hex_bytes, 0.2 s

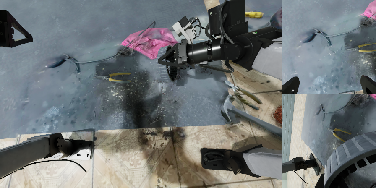R 61 365 246, -85 50 14, 52 81 27, 17. L -334 236 239, 4 88 48, 100 0 -8, 92. Camera 539, -3 94 34, 100 3 0

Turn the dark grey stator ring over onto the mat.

744732830948854897FFF800800800800800800000
